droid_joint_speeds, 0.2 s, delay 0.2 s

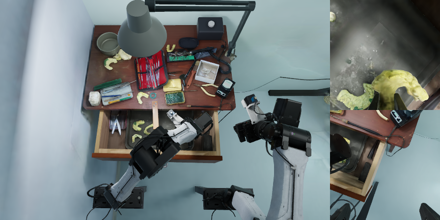R joints -17 71 68 -66 -14 -34, 268 -264 190, 40 14 -91, 35 -94 0, 85. L joints -49 131 79 -31 -23 -91, 323 -40 -72, 36 18 -92, 66 -74 11, 19. Camera 72 25 916, 33 2 -94, 1 -100 -1

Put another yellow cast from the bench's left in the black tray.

[0.00, 0.00, 0.00, 0.00, 0.00, 0.00, 0.10, -0.02, 0.35, 0.35, -0.13, 0.01, -0.36, 1.00]
